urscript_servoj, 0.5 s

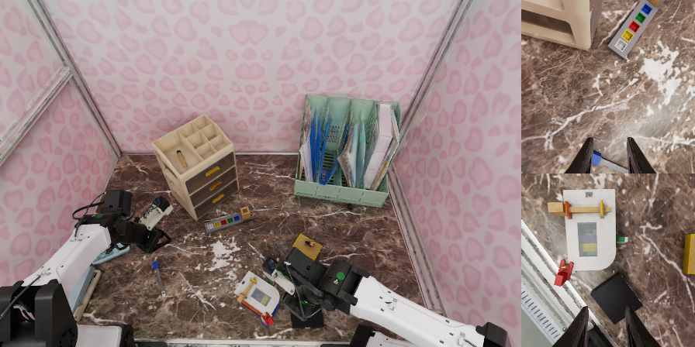R joints 56 59 48 -60 0 0, 122 -128 140, 18 26 -95, 82 -57 0, 40. L joints 4 79 51 -42 25 33, 294 251 116, 32 -40 -86, -58 -80 16, 34. Camera -103 -57 912, 63 2 -77, 1 -100 -1
servoj([0.9849, 1.0305, 0.8299, -1.0438, 0.0086, 0.0034]) # right
rq_move(150) # right
servoj([0.0685, 1.3855, 0.8947, -0.7404, 0.4335, 0.5732]) # left
rq_move(166) # left

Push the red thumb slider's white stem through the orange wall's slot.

servoj([0.9849, 1.0305, 0.8298, -1.0408, 0.0086, 0.0034]) # right
rq_move(149) # right
servoj([0.2282, 1.5232, 0.9162, -0.5149, 0.4338, 0.7334]) # left
rq_move(167) # left
